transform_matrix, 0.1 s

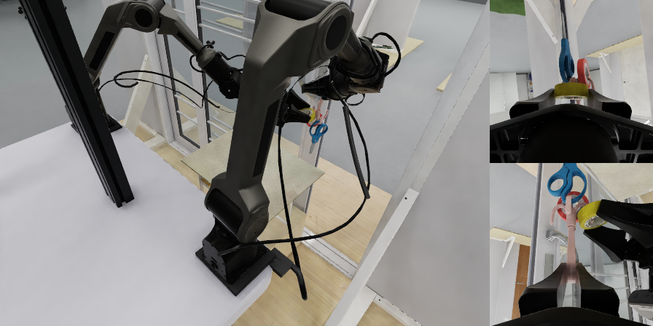R 434 -177 906, 52 64 -57, -78 63 0, 10. L 418 -137 832, 61 -71 -34, 78 62 10, 47. Camera -211 -528 1276, 53 53 -66, 71 -70 1
right matrix: -0.358 -0.776 0.519 0.434 -0.444 0.631 0.636 -0.177 -0.821 -0.003 -0.571 0.906; gripper: 0.010
left matrix: -0.139 0.781 0.609 0.418 0.332 0.616 -0.714 -0.137 -0.933 0.103 -0.345 0.832; gripper: 0.047

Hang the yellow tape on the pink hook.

right matrix: -0.360 -0.776 0.518 0.434 -0.444 0.630 0.636 -0.177 -0.820 -0.001 -0.572 0.906; gripper: 0.000
left matrix: -0.139 0.780 0.610 0.418 0.332 0.617 -0.713 -0.137 -0.933 0.103 -0.345 0.832; gripper: 0.060
